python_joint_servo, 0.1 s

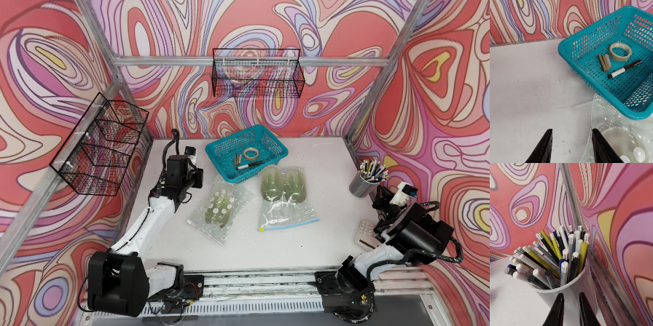R joints -52 94 20 66 -45 11, 307 -513 132, 99 -13 -9, -15 -95 -28, 12. L joints -9 70 50 -17 1 1, 367 242 190, 79 -13 -60, -17 -99 0, 36. Camera -141 67 862, 63 -2 -77, -3 -100 1
right.servo_j([-0.904, 1.636, 0.342, 1.153, -0.789, 0.184])
right.gripper.move(0.012)
left.servo_j([-0.151, 1.219, 0.873, -0.298, 0.009, 0.019])
left.gripper.move(0.036)

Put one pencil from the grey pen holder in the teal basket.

right.servo_j([-0.908, 1.697, 0.319, 1.366, -0.877, 0.234])
left.gripper.move(0.037)
